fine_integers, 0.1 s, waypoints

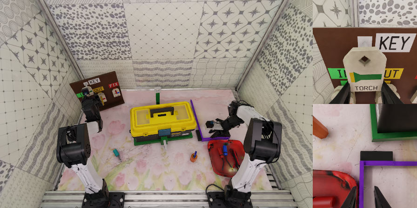R 321 -279 65, -6 54 -84, 100 8 -2, 28. L 519 441 201, 92 40 -5, 40 -92 0, 46. Camera -107 29 895, 62 2 -78, 0 -100 -2
32092,-27865,6498,-18079,-19520,-5122,2839,51948,44143,20119,-20487,-4264,-19496,4567

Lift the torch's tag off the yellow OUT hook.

32018,-27813,6486,-18107,-19494,-5093,2760,52622,44537,20127,-20469,-4400,-19463,12
